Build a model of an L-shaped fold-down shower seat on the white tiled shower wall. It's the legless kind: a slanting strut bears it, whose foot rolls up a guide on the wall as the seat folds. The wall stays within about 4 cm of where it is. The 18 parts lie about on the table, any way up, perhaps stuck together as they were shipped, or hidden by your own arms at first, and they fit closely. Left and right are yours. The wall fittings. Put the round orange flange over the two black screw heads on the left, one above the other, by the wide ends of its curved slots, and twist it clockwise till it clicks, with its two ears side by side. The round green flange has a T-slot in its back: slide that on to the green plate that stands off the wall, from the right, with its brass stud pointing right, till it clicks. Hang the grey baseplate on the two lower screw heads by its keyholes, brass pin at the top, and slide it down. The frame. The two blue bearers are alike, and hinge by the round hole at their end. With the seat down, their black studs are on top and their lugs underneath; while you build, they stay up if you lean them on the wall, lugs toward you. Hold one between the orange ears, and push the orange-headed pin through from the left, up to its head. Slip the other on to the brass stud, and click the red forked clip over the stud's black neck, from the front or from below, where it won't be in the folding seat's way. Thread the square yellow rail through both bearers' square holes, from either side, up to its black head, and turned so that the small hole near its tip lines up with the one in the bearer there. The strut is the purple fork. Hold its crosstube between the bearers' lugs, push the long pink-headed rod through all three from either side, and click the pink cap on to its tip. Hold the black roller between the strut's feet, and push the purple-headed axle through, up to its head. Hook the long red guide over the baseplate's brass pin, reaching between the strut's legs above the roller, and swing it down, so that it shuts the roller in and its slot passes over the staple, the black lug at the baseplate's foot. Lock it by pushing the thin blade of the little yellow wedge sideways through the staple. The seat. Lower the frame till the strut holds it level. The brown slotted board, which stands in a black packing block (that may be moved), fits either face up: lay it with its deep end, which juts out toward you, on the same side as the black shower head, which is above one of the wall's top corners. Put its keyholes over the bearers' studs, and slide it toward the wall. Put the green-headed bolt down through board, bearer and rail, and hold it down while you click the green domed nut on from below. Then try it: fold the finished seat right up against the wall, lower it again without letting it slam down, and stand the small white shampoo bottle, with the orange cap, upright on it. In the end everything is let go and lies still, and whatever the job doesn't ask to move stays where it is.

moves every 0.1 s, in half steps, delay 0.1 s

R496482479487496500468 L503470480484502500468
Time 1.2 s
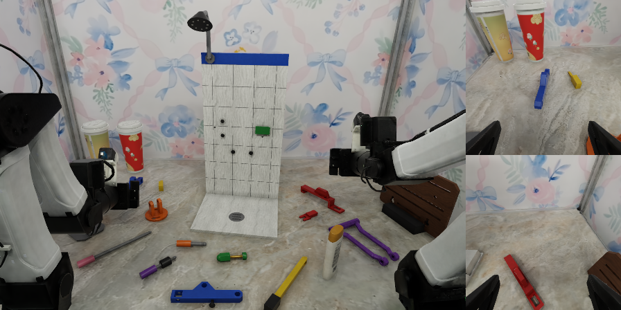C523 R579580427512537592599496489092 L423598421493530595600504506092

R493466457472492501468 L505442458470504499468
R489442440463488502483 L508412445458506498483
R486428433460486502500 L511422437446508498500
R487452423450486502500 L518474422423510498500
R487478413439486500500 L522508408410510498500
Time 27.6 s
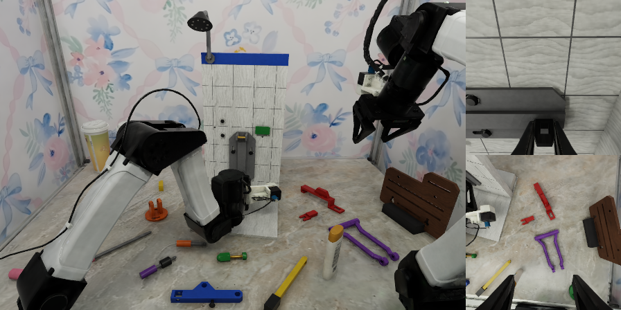C523 R573553394494589546599500513061 L506598439514500599501600500018

L502522501
L502524501
L502524501
L502524501
L502524501
L502522501
L502522501
L502522501
L502522501
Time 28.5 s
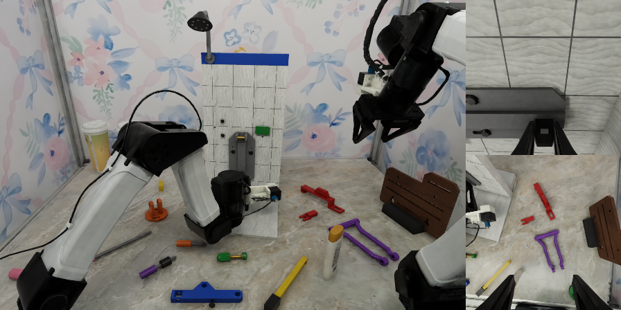C523 R573553394494589546599500513061 L506598439514499599501600501018

L502516501498500503514
L502510501
L502512501
L498518499498500503489
L497520498496500505506
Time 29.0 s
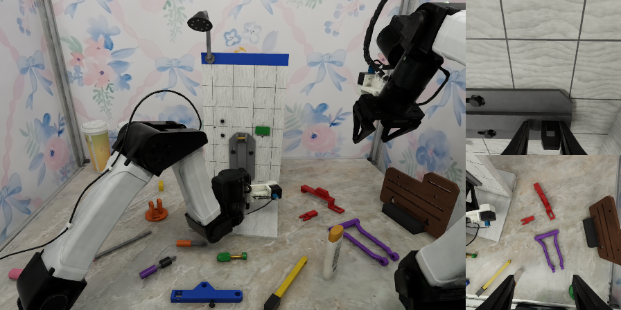C523 R573553394494589546599500513061 L507597439514498599502600502026

L497520498496500505511
L497520498496500505509
L497520498
L498520496
L498520496
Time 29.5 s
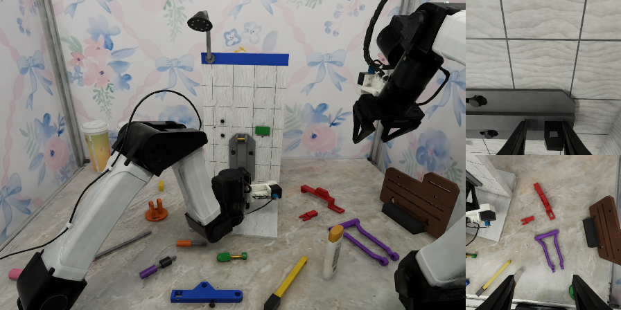C523 R573553394494589546599500513061 L507597439514498599502600502036

L497518498
L497512498
L497506498
L497506498
L498506499
L498504499
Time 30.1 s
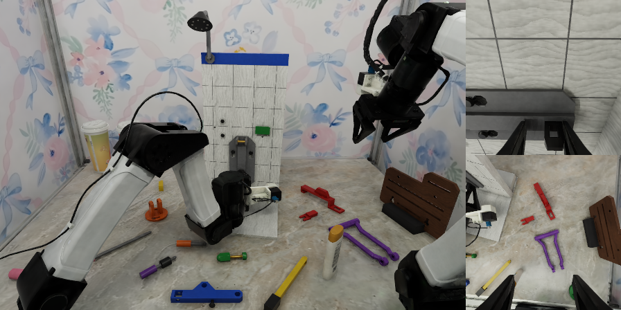C523 R573553394494589546599500513061 L506599439514499599501600501036

hold
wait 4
R516518482494508501489 L501504486
R533536465488518503489 L503508474
R544552451482526504494 L503508464500502500500
R546556445481528505500 L502502456
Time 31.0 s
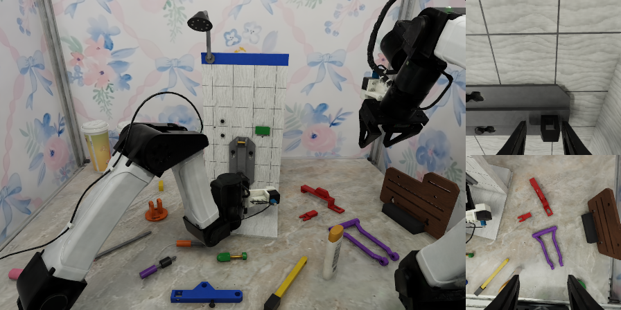C523 R577557391497590543600500507050 L505601437514501599499600499036

R543558442479528507500 L504496447
R542558444479528507500 L502488446
R540558442478526508500 L487478462497496490513
R539558441478526508500 L470470477490492484513
R537556440478524508500 L463466486484488482507
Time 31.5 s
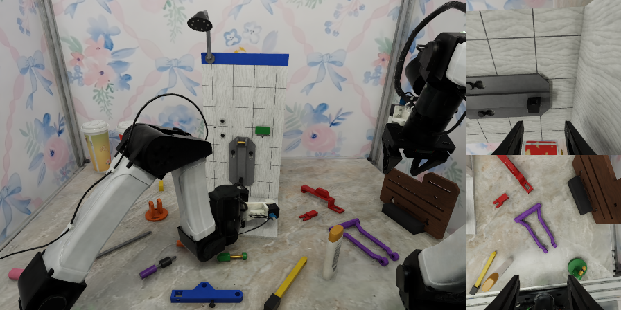C523 R588568380502595531599503485050 L503605428515505599497600496048

R534556440478522508500 L462470490478488480500
R536556442478522508500 L461480492472488481500
R536558442478522508500 L455494493468488482500
R534558440478520508500 L449502493465488483500
R534558440481520508500 L449506490464488484500
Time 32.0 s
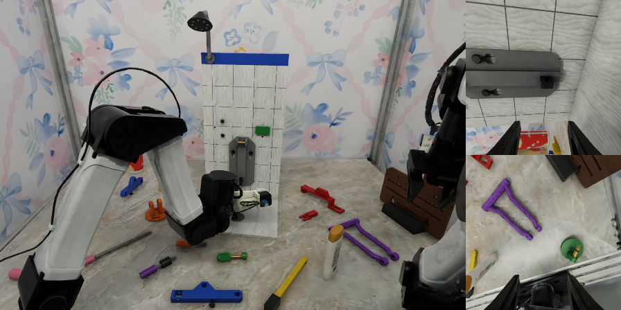C523 R597580369503598517593503464050 L496600427510517598508598482049

R534554443482520506500 L453508489463490486500
R538554446482520506500 L454508487463490486500
R539554447481518505500 L454510484463492486500
R541556448481518505500 L454514481463492486500
R533568458482514504500 L448514479458492485500
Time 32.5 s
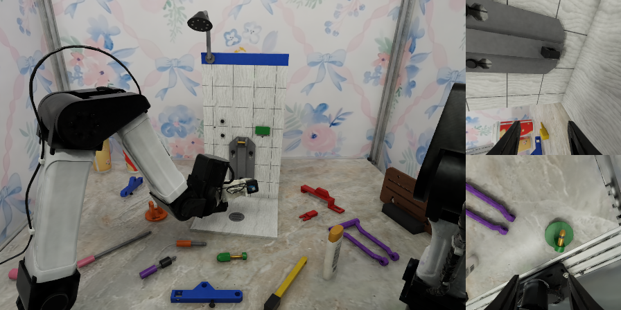C523 R605591358500600505585503447050 L487599426507536593518592464049

R527578465485510503500 L443512478455490483500
R516562477490504503500 L455508480463492486500
R511534489 L456504478461492485500
R508510496 L456502478458492482500
R502504497 L446492481453488479500
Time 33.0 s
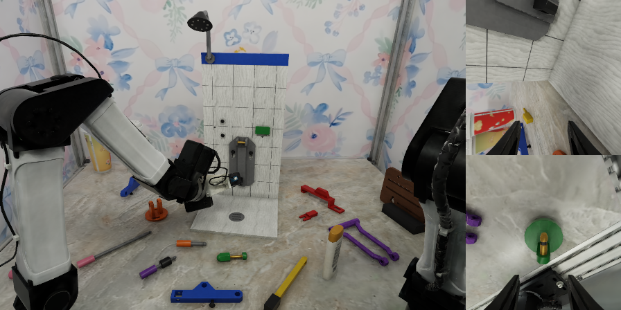C523 R609600355500600501582501442050 L476602423505557582526579444049

R498504493 L441486481452488477500
R496504492 L443488476450488476500
R495504491 L443496468448490479500
R493504492 L444498464446490478500
R493504492 L446494462446492478500
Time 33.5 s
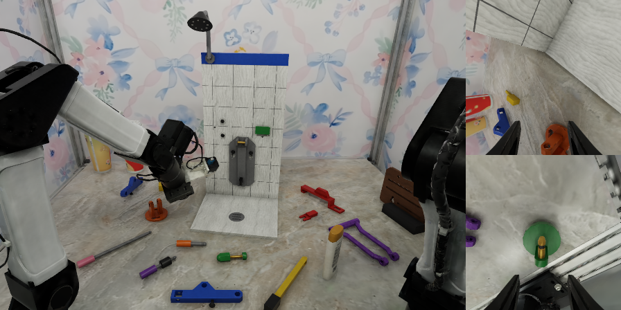C523 R609600355501600501582500443050 L462601423505577564542557429049

R492504494 L444490461447492476500
R494502495 L448488459447492476500
R495502496 L449490458447492476500
L452494455445494477500
L471504457454498484500
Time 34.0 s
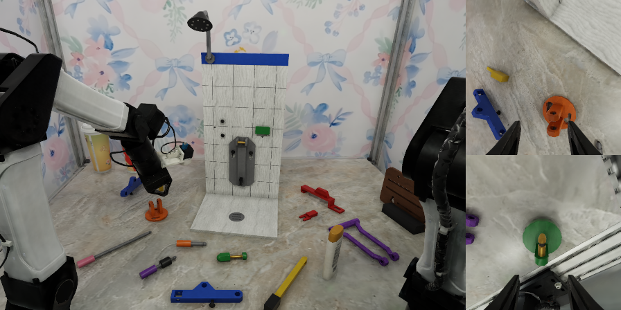C523 R609601354499600500582500443050 L449598422512590542556529422049

L476506453456500485500
L480502454460502486500
L478496463463500486500
L481494470472500491500
L495502471478502493500
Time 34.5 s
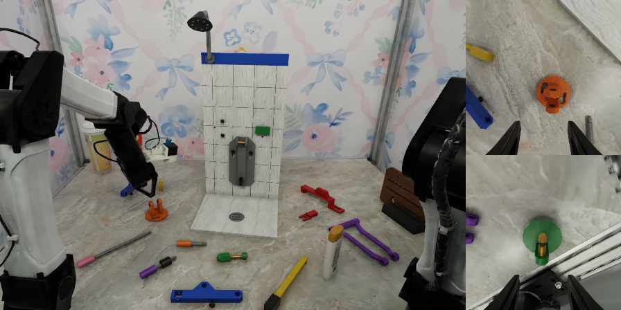C523 R609601354499600499582500443050 L442600419518595525561509421049

L505510474482504494500
L508512481487504494500
L506512487488502496500
L504512488488502496500
L503514487488502496500
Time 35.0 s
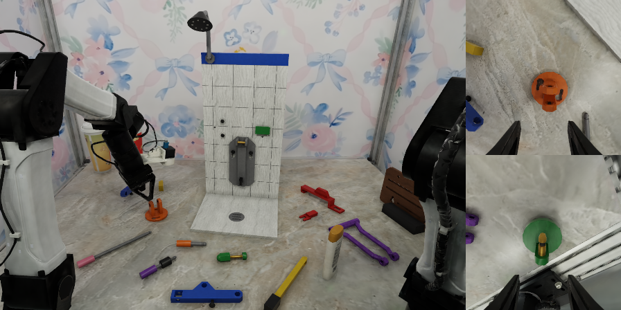C523 R609601354499600499582500443050 L442603417520596519560504420049

L503510490491502495500
L503502490492502497500
L504498488494502498500
L504498488494502498500
L504498488494502498500
L504498488494502498500
L503498490494502498500
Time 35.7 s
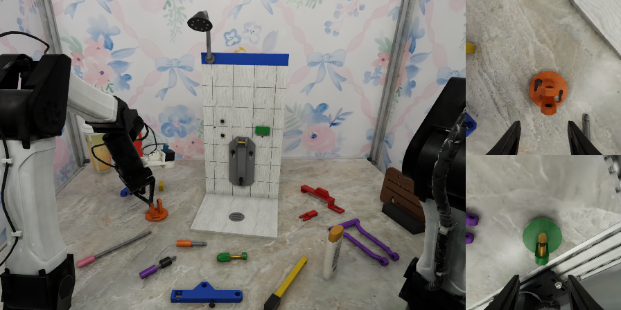C523 R609601354499600499582500443050 L442604417521596518560501420049

L503498492
L502496494
L501496498
hold
hold
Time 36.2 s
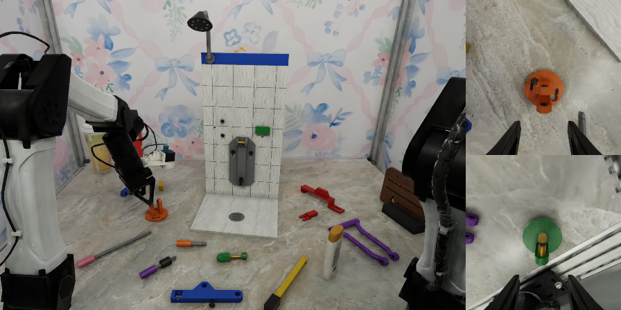C523 R609601354499600499582500443050 L442604416522596515560499420049

hold
hold
R498516503
R496532505501504498500
R498530506
R504528508502506497500
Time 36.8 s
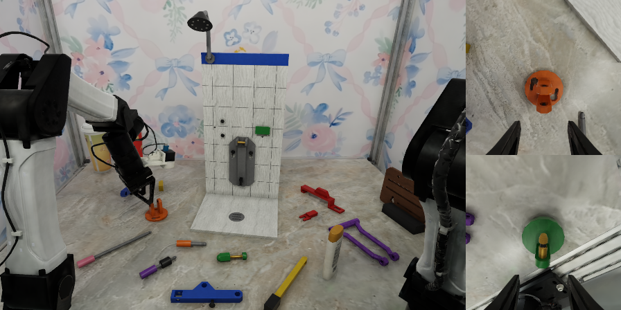C523 R607605353497600498581501442050 L442604416522596515560499420049

R509524512504504495500
R506528512502504497500
R504520511
R506516512
R507514511
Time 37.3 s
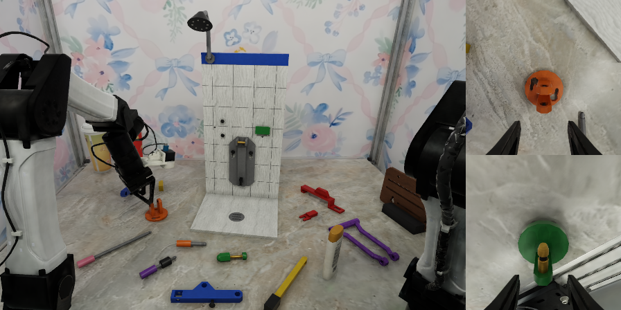C523 R607609353498600499580501440050 L442604416522596515560499420049

R504518508
R504518508
R504514508
R504510508
R504510508
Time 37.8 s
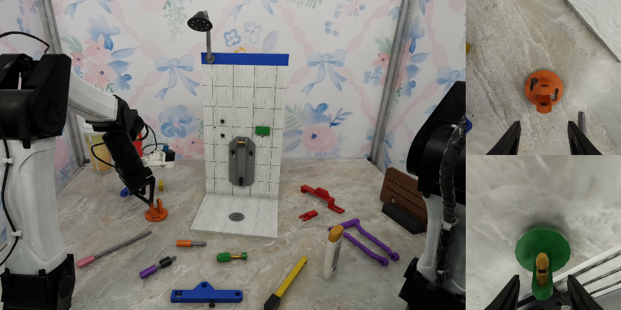C523 R608612353499600499580500440050 L442604416522596515560499420049

R502508507
R502506507
R502504507
R502502507
R501502506
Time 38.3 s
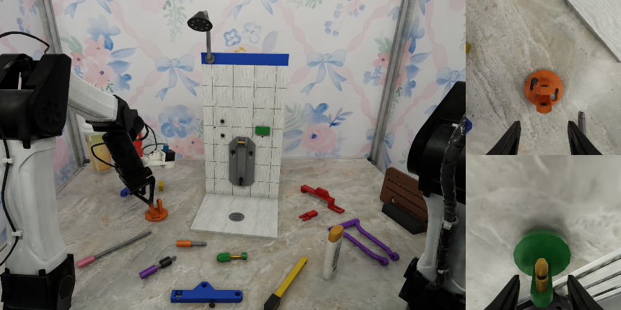C523 R608613354499600499580500440050 L442604416522596515560499420049

R501502506
R499502504
hold
hold
hold
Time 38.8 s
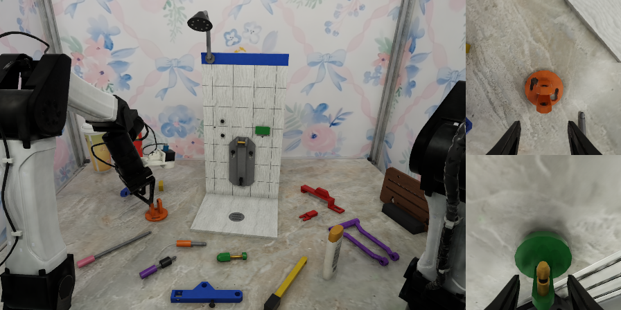C523 R608613354499600499580500440050 L442604416522596515560499420049

hold
R500500500500500500460
R500500500500500500460
R500500500500500500479
R500500500500500500491
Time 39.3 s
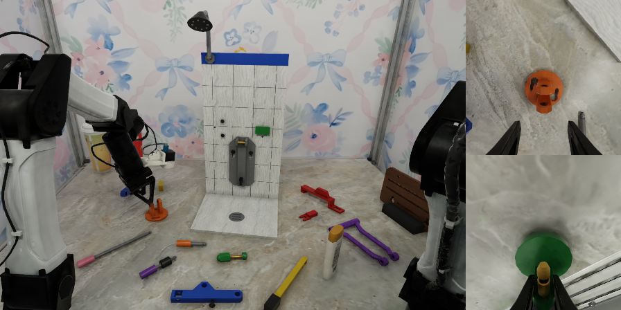C523 R608613354499600500580500440019 L442604416522596515560499420049

R500500500500500500491
R500500500500500500491
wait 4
R500478500
R500458500
R492440507504502501490
R489428517510504500490
R467434532521510506490
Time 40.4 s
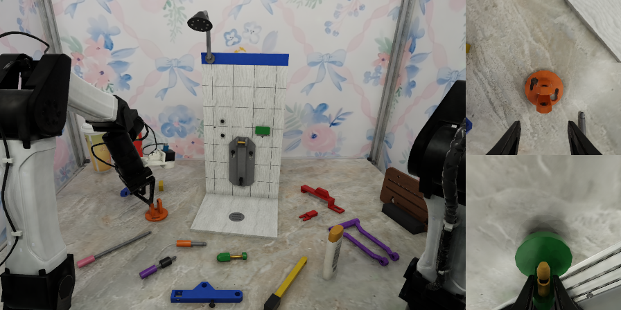C523 R608608355500600500580500440019 L442604416522596515560499420049

R446444546527516514490
R448460540526516515490
R445460548530520516490
R444456555535524517490
R454460553532520515490
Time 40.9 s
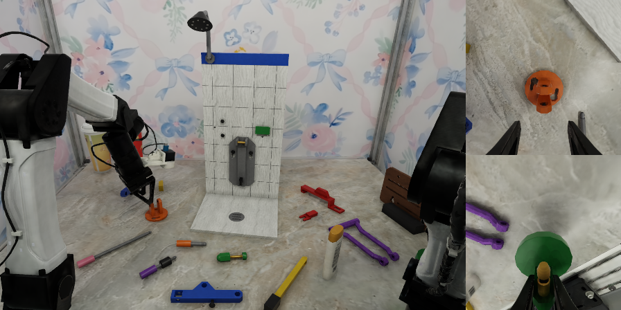C523 R598601362494599515575514435019 L442604416522596515560499420049

R450458554533522516490
R446456559536524518490
R454460553532520515490
R453458557536524516490
R450460560538526517490
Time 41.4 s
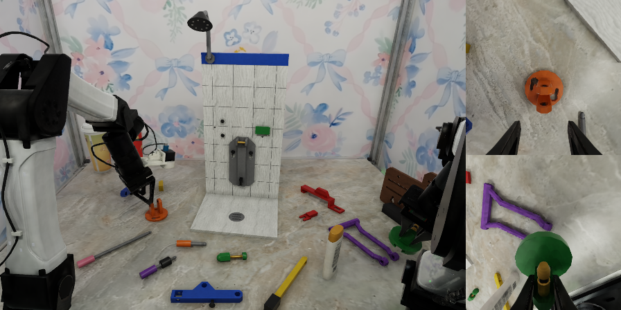C523 R588595370489594533567531433019 L442604416522596515560499420049

R458466553533522516490
R457462558535526517490
R455458567539528518490
R462462562534522514490
R465458564537528514490
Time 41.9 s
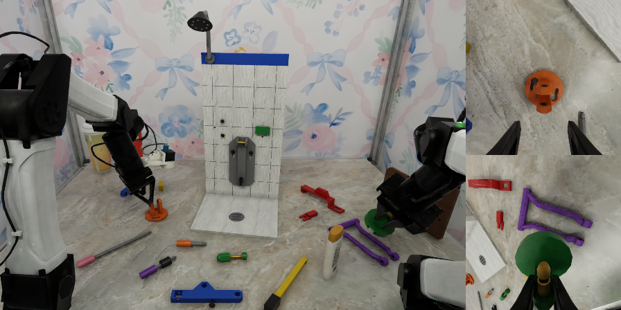C523 R575592378482585549558549436019 L442604416522596515560499420049

R466448572542534515490
R472454565537528511490
R470448571542532515490
R472442577546536516490
R474446569541530512490
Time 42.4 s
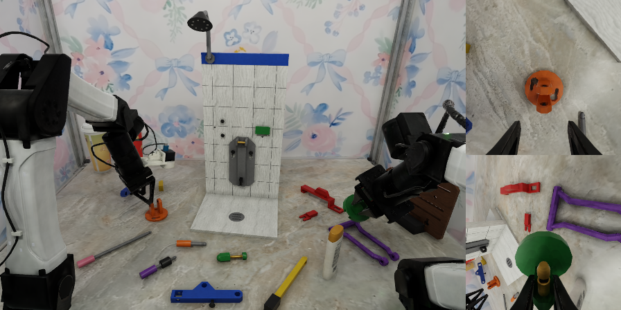C523 R566588385482576563547563438019 L442604416522596515560499420049

R472436575546532516490
R470430581550536517490
R474438571544532515490
R470434573546532519490
R468426579552536521490
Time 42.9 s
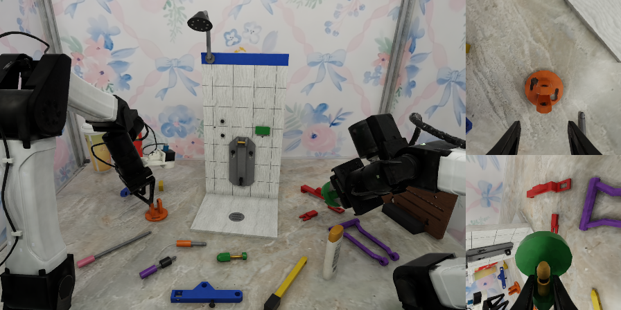C523 R557584394485563576537575445019 L442604416522596515560499420049

R474430569546532519490
R467426568550530521490
R466418572553534524490
R472420562550530521490
R465418564550530524490
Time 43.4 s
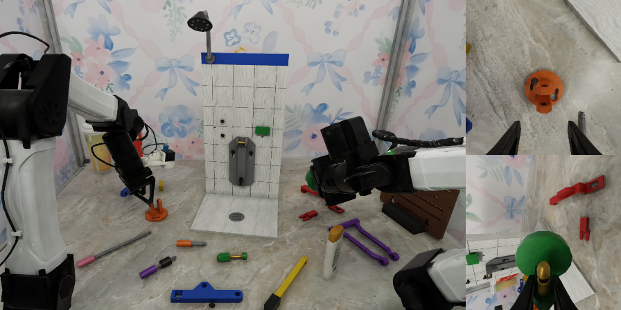C523 R547581404491548587528585456019 L442604416522596515560499420049

R465410567553532526490
R471416556549528525490
R466408560550528527490
R462394564557530532490
R466400557549524528490
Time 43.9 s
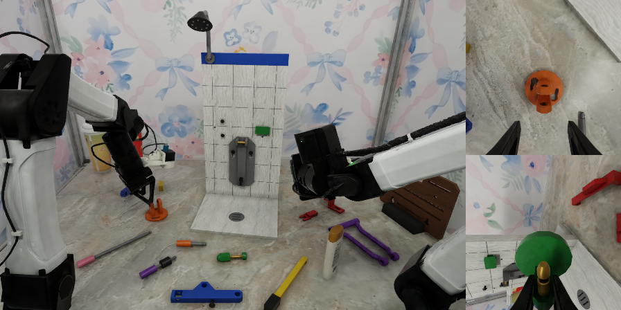C523 R539578413500531595518593469019 L442604416522596515560499420049

R464398553551524530490
R469394549551524530490
R465402548547522527490
R477414535538518522490
R491420534531516519490
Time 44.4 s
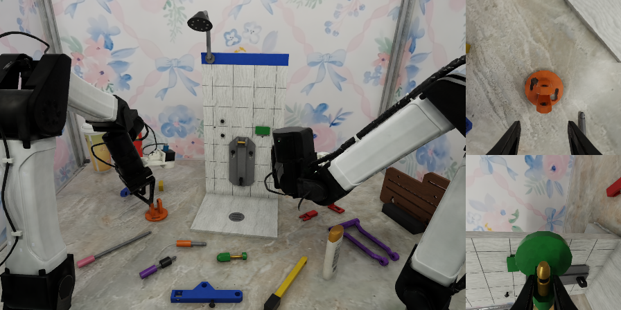C523 R531572421506513599508599486019 L442604416522596515560499420049

R500428533526514515490
R500440536521510512490
R502452532518510509490
R507456531515508510490
R507456531515508510490
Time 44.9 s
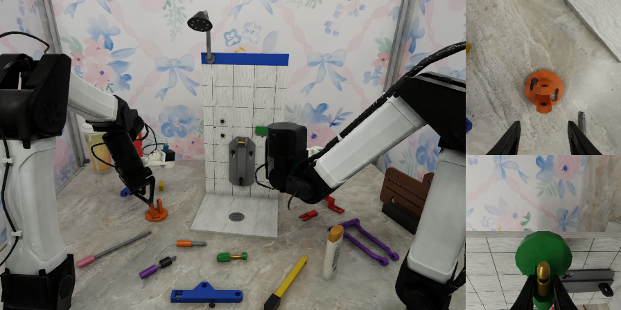C523 R529568425509506599504600493019 L442604416522596515560499420049

R507456531514508508490
R501456531514506508490
R501458524512506507490
R502460520512504507490
R504464514511504506490
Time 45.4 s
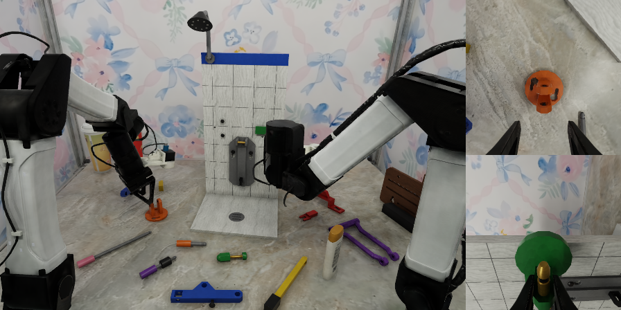C523 R529567428511505599502600495019 L442604416522596515560499420049

R504466514512504504490
R504466514512504504490
R504466514509504505490
R504468511509502505490
R502476507506502505490
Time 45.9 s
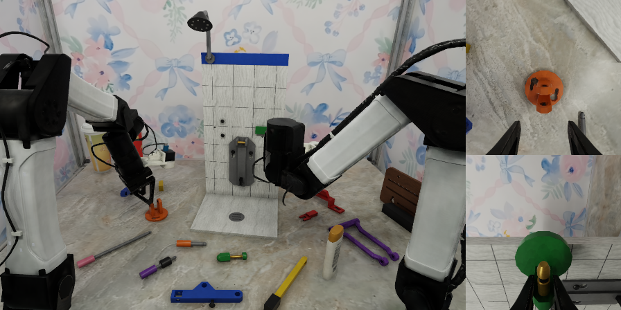C523 R529564430512501599500600498019 L442604416522596515560499420049

R502488501
R500496500
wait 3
R503500505
R504500511
R505500517
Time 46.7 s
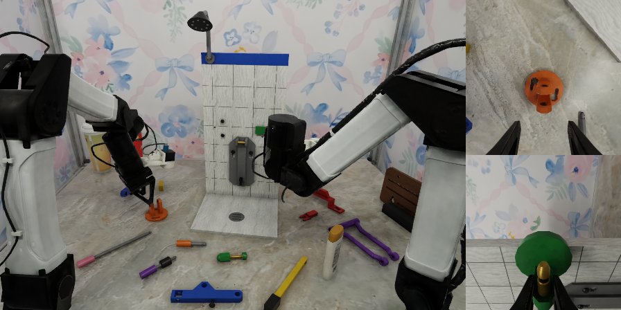C523 R530562430513500599499600500019 L442604416522596515560499420049

R502504517
R499508512
R495514506
R493512502
R493512502
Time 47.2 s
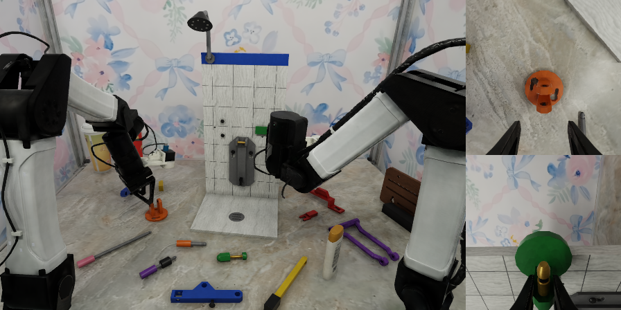C523 R531561432514499599499600501019 L442604416522596515560499420049

R493512502
R493512502
R496512502
R497508500
R499506502
R500506500
R500504500
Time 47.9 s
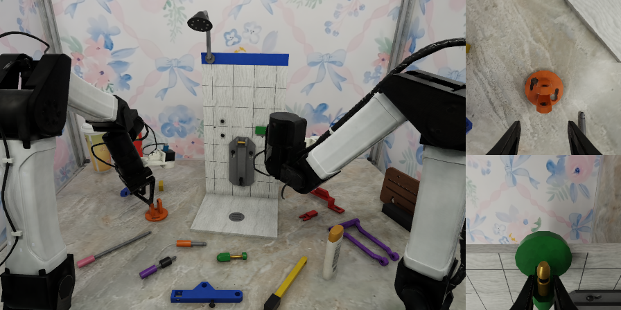C523 R530562433513500599499600500019 L442604416522596515560499420049

hold
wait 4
R502498501
R501498506
R495498506
R489498507
